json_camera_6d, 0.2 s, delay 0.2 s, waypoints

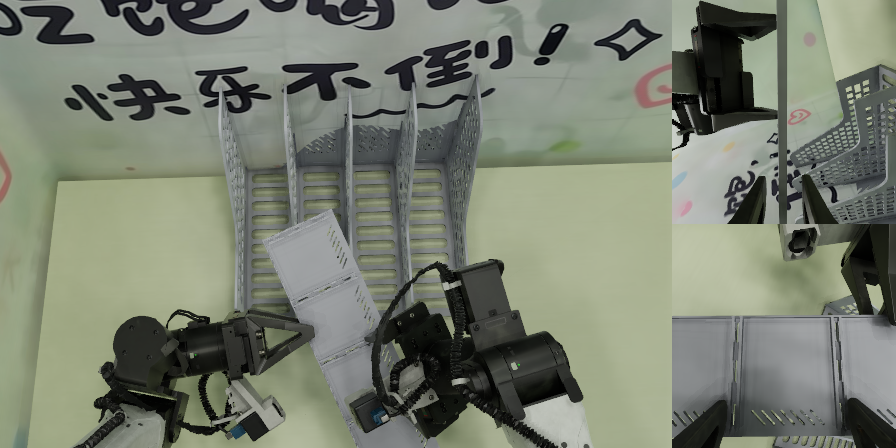R 64 172 868, -55 21 81, -41 -91 -5, 87. L -38 127 875, 99 -17 5, -5 -2 100, 25. Camera 1050, 0 -36 -93
{"right": {"position": [0.064, 0.172, 0.868], "rotation": [-0.725, 0.359, -0.588, -0.411, -0.910, -0.049], "gripper": 0.087}, "left": {"position": [-0.038, 0.127, 0.875], "rotation": [0.165, 0.986, 0.031, -0.050, -0.023, 0.998], "gripper": 0.025}}

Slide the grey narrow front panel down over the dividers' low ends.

{"right": {"position": [0.064, 0.172, 0.868], "rotation": [-0.725, 0.359, -0.587, -0.406, -0.912, -0.057], "gripper": 0.070}, "left": {"position": [-0.037, 0.126, 0.872], "rotation": [0.168, 0.985, 0.031, -0.043, -0.024, 0.999], "gripper": 0.025}}
